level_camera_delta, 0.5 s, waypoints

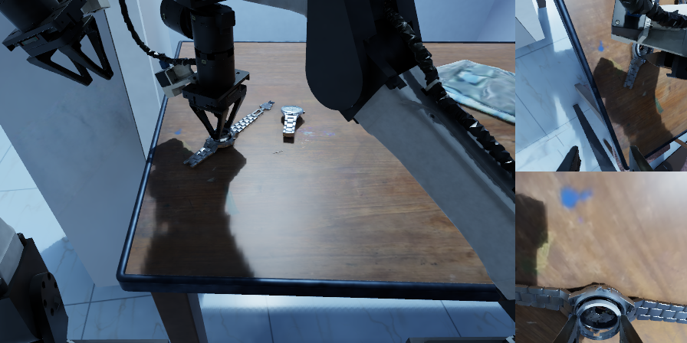R -61 348 492, 1 100 -2, 46 2 89, 33. L -224 226 445, 41 90 14, 89 -37 -27, 39. Camera 377, 1 67 74, 100 -1 0

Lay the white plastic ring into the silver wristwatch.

R499499501500500501489 L500500500500500500501
